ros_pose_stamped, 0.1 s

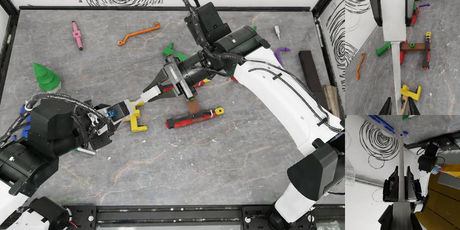R 260 41 289, -31 85 -43, -80 -48 -36, 20. L 237 116 234, 57 -62 -54, -82 -44 -36, 19. Camera -7 5 853, 36 -2 -93, -1 -100 2
right_pose: {position: {x: 0.2596, y: 0.0409, z: 0.2888}, orientation: {x: -0.777, y: 0.332, z: 0.367, w: 0.389}}
right_gripper: {position: 0.0198}
left_pose: {position: {x: 0.2368, y: 0.1162, z: 0.2335}, orientation: {x: 0.707, y: -0.520, z: 0.470, w: 0.093}}
left_gripper: {position: 0.0190}

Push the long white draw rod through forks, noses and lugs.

right_pose: {position: {x: 0.2545, y: 0.0454, z: 0.2831}, orientation: {x: -0.792, y: 0.322, z: 0.347, w: 0.386}}
right_gripper: {position: 0.0082}
left_pose: {position: {x: 0.2430, y: 0.1421, z: 0.2459}, orientation: {x: 0.698, y: -0.586, z: 0.402, w: 0.092}}
left_gripper: {position: 0.0250}
